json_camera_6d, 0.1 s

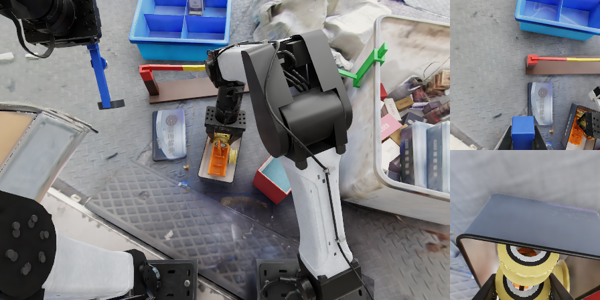R -10 -28 670, -14 62 77, 99 12 9, 46. L -241 -201 430, -6 -11 99, 99 -12 4, 16. Camera 659, 0 -39 -92
{"right": {"position": [-0.010, -0.028, 0.670], "rotation": [0.036, -0.772, 0.634, 0.989, 0.118, 0.087], "gripper": 0.046}, "left": {"position": [-0.241, -0.201, 0.430], "rotation": [-0.117, -0.986, -0.121, 0.992, -0.123, 0.041], "gripper": 0.016}}

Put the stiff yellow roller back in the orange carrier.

{"right": {"position": [-0.010, -0.023, 0.679], "rotation": [0.036, -0.768, 0.639, 0.990, 0.116, 0.084], "gripper": 0.031}, "left": {"position": [-0.241, -0.201, 0.430], "rotation": [-0.117, -0.986, -0.121, 0.992, -0.123, 0.041], "gripper": 0.000}}
